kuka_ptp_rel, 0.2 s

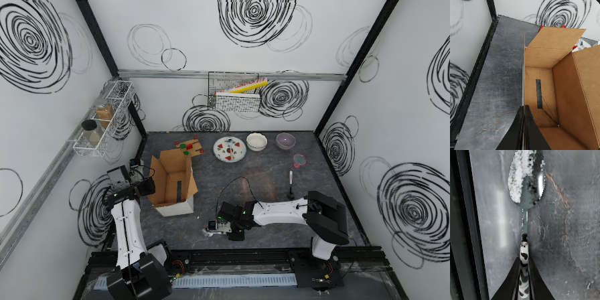R joints 69 103 59 -32 -5 -19, 109 36 17, 0 25 -97, 100 -1 0, 13. L joints 29 57 47 -40 21 10, 269 381 181, 70 -4 -72, 12 -98 18, 3. Camera -138 82 884, 64 -3 -77, -2 -100 2

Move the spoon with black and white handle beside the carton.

R: GRIP(6.4)
L: PTP_REL {A1 5.24, A2 4.04, A3 0.62, A4 -1.52, A5 8.35, A6 1.46}
L: GRIP(0.0)
